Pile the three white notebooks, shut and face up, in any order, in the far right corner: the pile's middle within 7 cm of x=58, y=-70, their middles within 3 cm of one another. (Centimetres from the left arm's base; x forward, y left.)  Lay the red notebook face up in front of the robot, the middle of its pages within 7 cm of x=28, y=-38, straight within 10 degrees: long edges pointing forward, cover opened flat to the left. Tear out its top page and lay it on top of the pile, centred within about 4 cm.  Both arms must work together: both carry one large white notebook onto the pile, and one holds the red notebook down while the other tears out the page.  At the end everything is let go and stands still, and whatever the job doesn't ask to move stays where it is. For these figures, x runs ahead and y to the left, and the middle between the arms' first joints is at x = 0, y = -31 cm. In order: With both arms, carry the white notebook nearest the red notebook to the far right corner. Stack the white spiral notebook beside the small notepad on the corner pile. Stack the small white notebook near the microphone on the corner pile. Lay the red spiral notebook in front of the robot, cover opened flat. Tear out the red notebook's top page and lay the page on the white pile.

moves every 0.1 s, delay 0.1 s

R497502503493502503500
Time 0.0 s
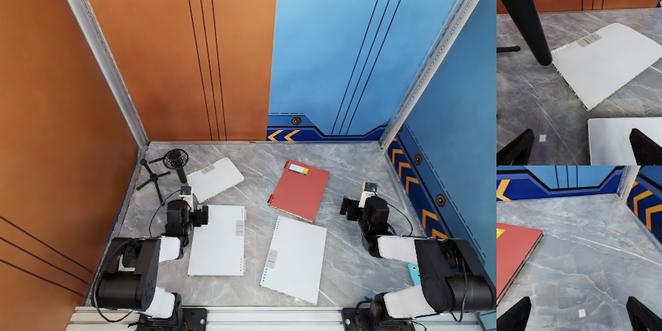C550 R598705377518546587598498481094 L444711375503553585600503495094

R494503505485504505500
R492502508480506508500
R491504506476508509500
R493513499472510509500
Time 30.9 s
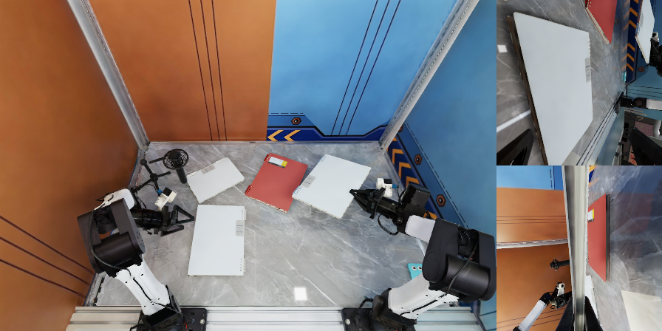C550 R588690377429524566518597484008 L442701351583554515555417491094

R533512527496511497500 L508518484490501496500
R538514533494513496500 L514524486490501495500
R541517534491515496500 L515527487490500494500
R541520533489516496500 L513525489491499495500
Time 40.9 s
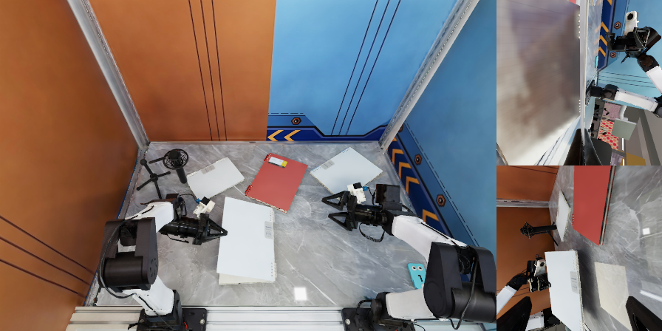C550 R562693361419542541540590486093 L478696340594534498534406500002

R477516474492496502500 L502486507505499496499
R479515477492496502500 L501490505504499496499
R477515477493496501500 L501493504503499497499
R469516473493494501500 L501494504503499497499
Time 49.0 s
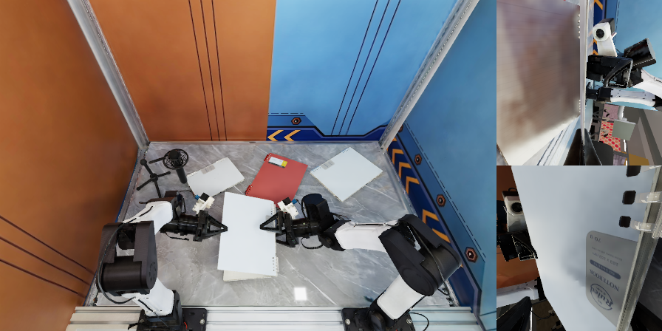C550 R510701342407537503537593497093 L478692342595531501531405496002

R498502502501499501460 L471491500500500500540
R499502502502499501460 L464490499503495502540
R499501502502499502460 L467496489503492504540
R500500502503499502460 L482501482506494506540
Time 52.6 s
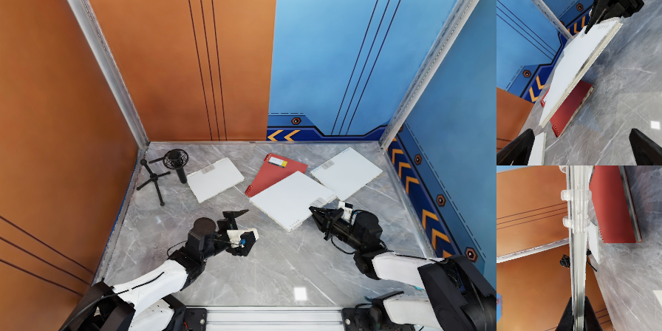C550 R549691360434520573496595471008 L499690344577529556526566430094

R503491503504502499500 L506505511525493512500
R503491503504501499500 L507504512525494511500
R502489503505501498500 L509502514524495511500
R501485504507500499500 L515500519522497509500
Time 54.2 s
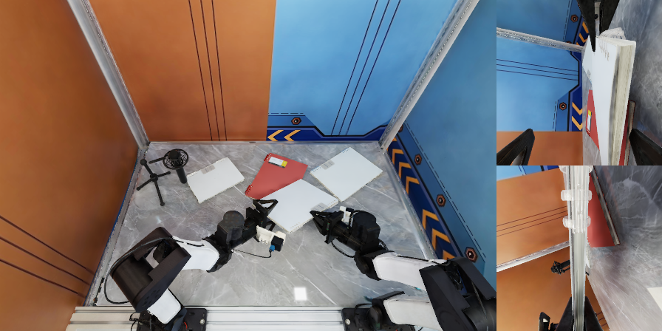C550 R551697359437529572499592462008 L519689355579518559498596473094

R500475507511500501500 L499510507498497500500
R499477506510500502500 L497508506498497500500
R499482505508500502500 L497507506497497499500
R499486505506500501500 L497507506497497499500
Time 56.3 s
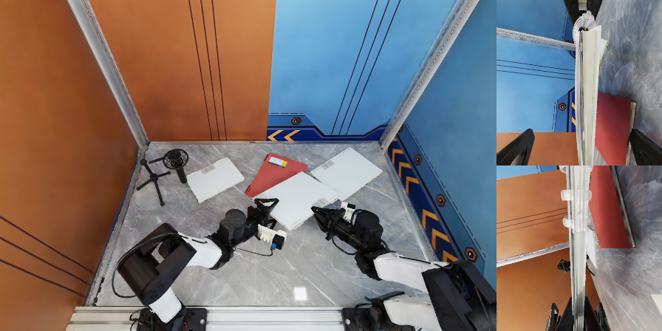C550 R551692360437523574499595470008 L519691357579518559498596473094

R499496501 L498501500
R499496501 L498502500
R499496501 L498502500
R499496501 L498501500
R499496501 L499502500
R499497501 L499501500
R499497501 L498501500
R499497501 L498502500
R499498501 L499502500
R500498500 L499501500
L499501500
L499502500
L499502500499500500460
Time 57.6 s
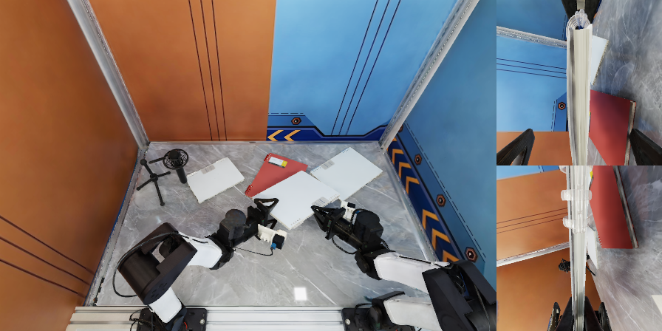C550 R551691360437522574498596471008 L519691357578518559498596472094

L498502500499500500460
L499502500499500500460
L498502500499499500460
L498502500499499500463
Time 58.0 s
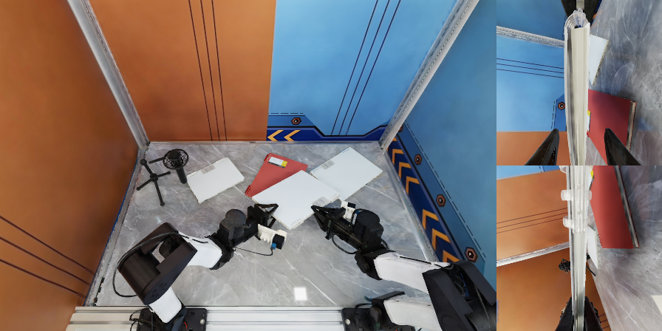C550 R551691360437522574498596471008 L519691357578518559498596472036

L498503500499499500482
L499503499
L499504499
L499504499
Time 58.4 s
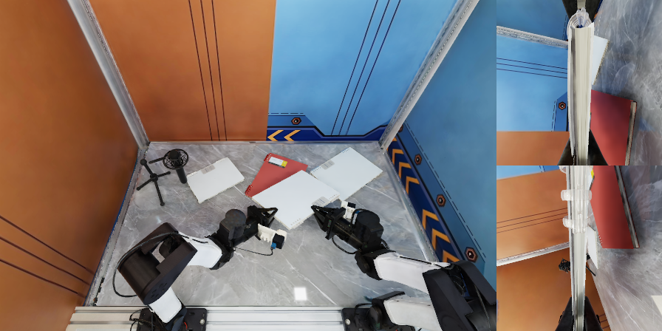C550 R551691360437522575499596471008 L519691357578518560499596472009

L498504499
R511500509 L510504508498500500500
R523499518499501499500 L522505518497501499500
R529499523498501499500 L528505524497501499500
R529501525497500498500 L529506526496500499500
R529504524495499498500 L529509524494500499500
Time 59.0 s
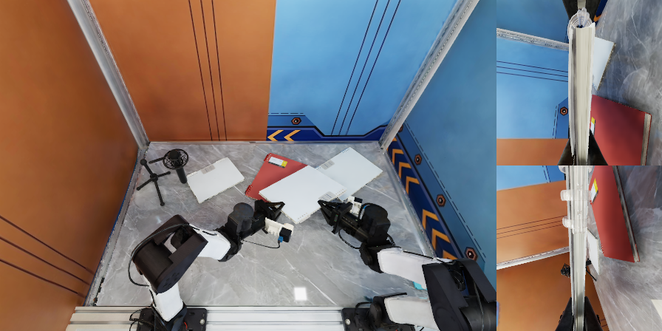C550 R558689366439521576500596473008 L527689363580516558500597474009

R528507523494499499500 L528511523493500500500
R529509522492500499500 L528513524492500500500
R530510522492500499500 L529514524491500500500
R529511521491500499500 L528515522491500500500
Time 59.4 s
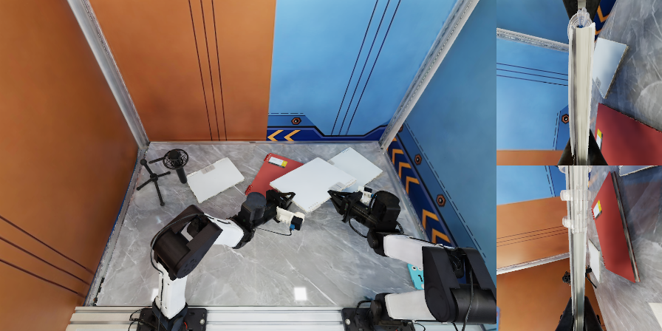C550 R568687375440522577502596473008 L537688372580514558503596474009

R530513521491500500500 L529516523491500500500
R531514521491500500500 L530517523490501501500
R531514520491501500500 L529518522490501501500
R532515521490501500500 L530518522490501501500
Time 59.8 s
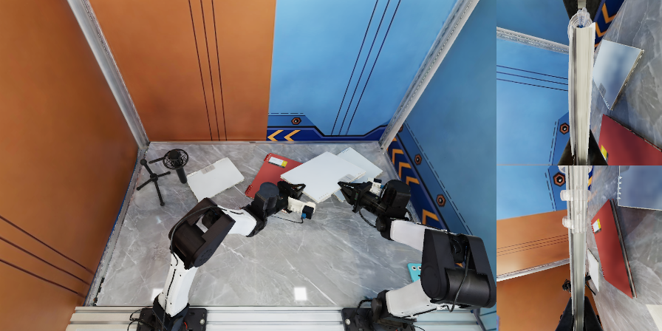C550 R578686383441525577503596471008 L547689381581513557504596472009

R532515521490501500500 L531519523490501501500
R531517520490501500500 L530520522490501501500
R532518520490501500500 L531521521490501501500
R532520520490501500500 L531523521489501501500
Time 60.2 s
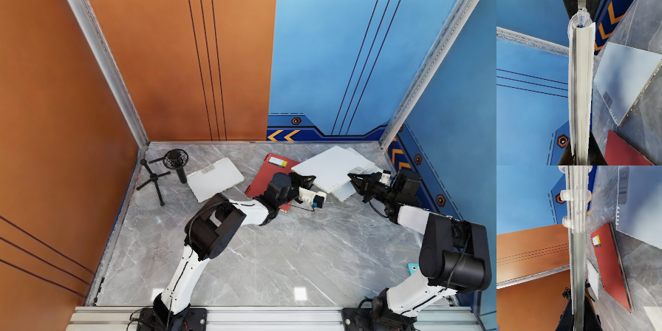C550 R589686392443528577505595470008 L558689390582512556506595470009

R531520519490501500500 L530523521489501501500
R532520519490502500500 L531523521489502501500
R533520519489502501500 L532522522489502501500
R532520518490502501500 L531522520490502502500
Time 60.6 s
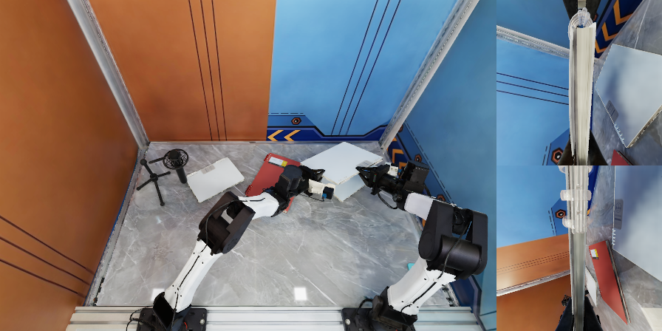C550 R599686400444531577507594467008 L568690399583512554508594468009

R532520518489502501500 L531523520489501502500
R530522516489502501500 L529524518489501502500
R528522514489502501500 L527524516489501502500
R522523509489501502500 L522525511489501503500
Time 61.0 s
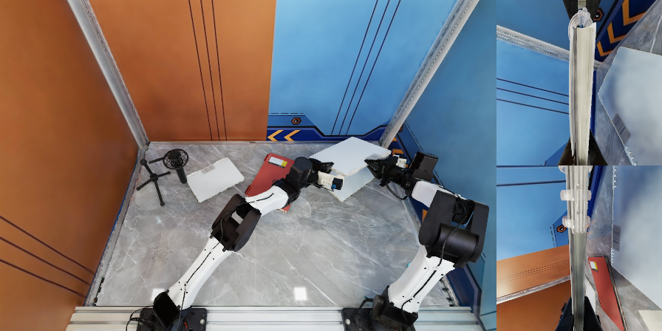C550 R609686408446533577509594466008 L578690407584510553510594466009

R514529502490501503500 L513530504490501504500
R507534497490501503500 L506534498490501504500
R502535495491501503500 L502536496491501504500
R502533495492501503500 L501534497493501503500
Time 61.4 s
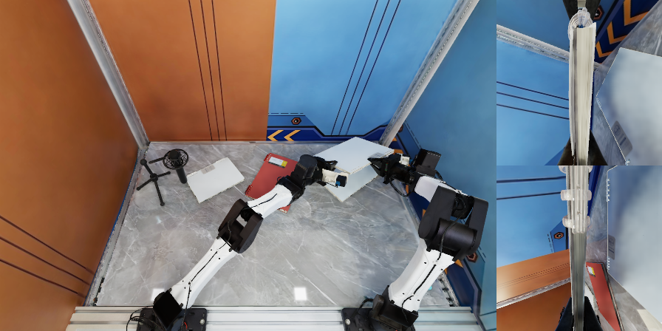C550 R613688411446536576509592463008 L582693410584512552510592463009

R502529495493501503500 L501530497493500503500
R502529495494501502500 L501530497494500503500
R502529495494501502500 L501530497494500503500
R502530494494501502500 L501532497495500502500
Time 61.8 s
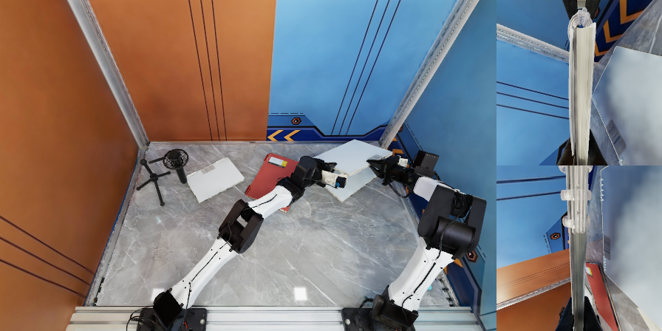C550 R613691411446537576509592462009 L582695410584513552509592462009

R502532494494501502500 L501533497495501502500
R502529494495501502500 L501531496495501502500
R502527494494501502500 L500528496495501503500
R501524494494501502500 L500525496495500503500
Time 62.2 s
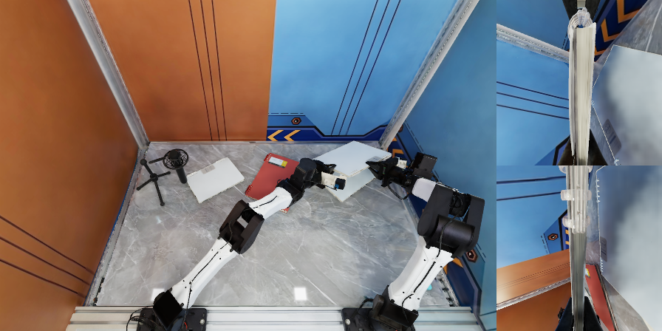C550 R613693411446537576509592462009 L582698410584513552509592462009

R501522495495501502500 L500523497495500502500
R501522495494501502500 L500523497495500503500
R501521495494501503500 L500523497495500503500
R501521495494501503500 L500522497494501503500
R501521495494501503500 L500523497494501503500
R501521495494501502500 L500523497495500503500
R501521495494501502500 L500522496495500503500
R501520495495501502500 L500522497495500502500
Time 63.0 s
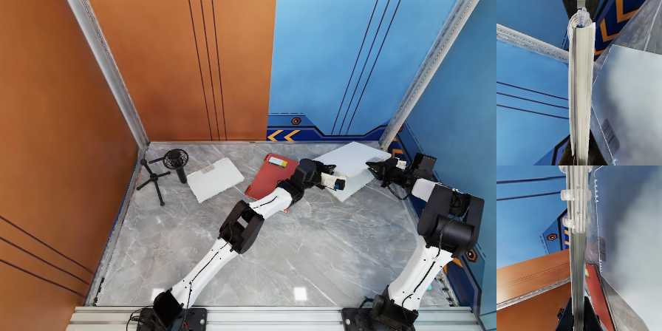C550 R613694411446537576509592462009 L582699410584513552509592462009

R501519495495501502500 L500520497495501502500
R501517495495501502500 L500519497495501502500
R501517495495501502500 L500519497495500502500
R501517495495501502500 L501519497495500502500
R501517495495501502500 L500519497495500502500
R501517495495501502500 L500519497495501502500
R501517495495501502500 L500519497495501502500
R501516495495501502500 L500519497495500502500
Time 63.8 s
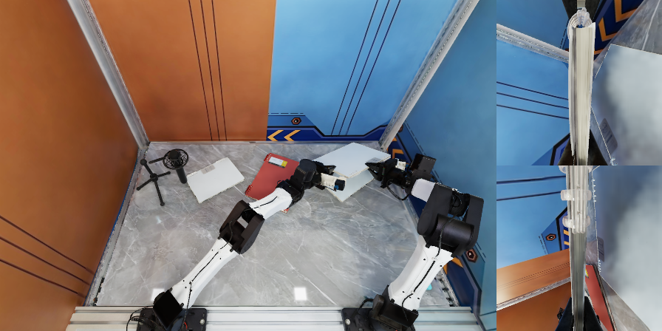C550 R613695411446537576509592461009 L582700410584514552509592461009

R501514495496501502500 L500517497496500502500
R501509497497501501500 L500513498497500501500
R500506498 L500510498
R500505498 L500509498
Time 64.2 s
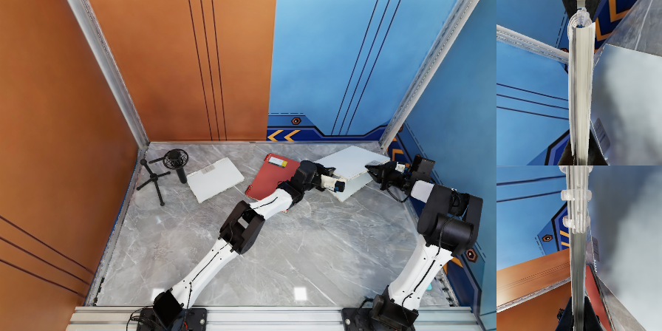C550 R614698410446538575507591459009 L582702409584516552507591459009

R500504498 L500509498
R500505499 L500509499
R500504499 L500509499
R500504499 L500508498
R500504499 L500508498
R500504499 L500509498
R500504499 L500508499
R500504499 L500508498
R500503499 L500508499
R500503499 L501508498
R500503499 L500508498
R500503499 L500508498
R500503499 L500508499
R500503499 L500507499
R500502499 L500507499
R499502499 L500507499
R499502499 L501507498
R499502499 L501507498
R499502499 L500502499498500500540
R499502499 L500498499498500500540
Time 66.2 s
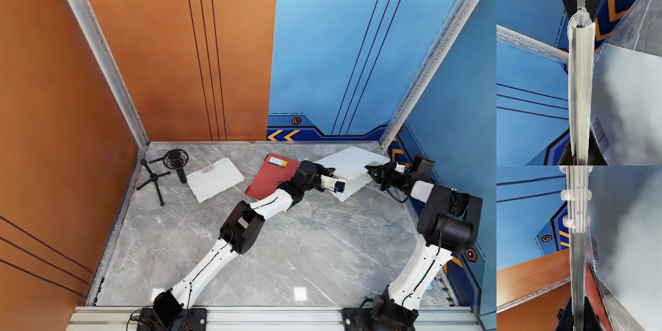C550 R614699410447539575507591458009 L582702409584517551507591459017

R497500498 L495490496498500500540
R493497498500497502500 L490482492499500501540
R492497498500497502500 L479473487499500501538
R492497498500497502500 L472454484502500498519
